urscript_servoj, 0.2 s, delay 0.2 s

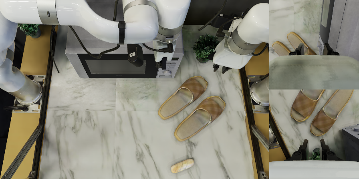R joints -3 -43 -32 0 74 -259, 19 -258 239, 0 0 -100, 26 97 0, 22. L joints 4 19 -103 0 83 -181, 34 -33 285, 0 1 -100, 100 8 0, 45. Camera -321 50 972, 33 0 -94, 0 -100 0
servoj([-0.0520, -0.7518, -0.5520, 0.0040, 1.2853, -4.5127]) # right
rq_move(191) # right
servoj([0.0672, 0.3366, -1.7945, 0.0028, 1.4428, -3.1590]) # left
rq_move(125) # left

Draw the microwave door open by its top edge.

rq_move(193) # right
servoj([0.0972, 0.2822, -1.6851, 0.0020, 1.3823, -3.0505]) # left
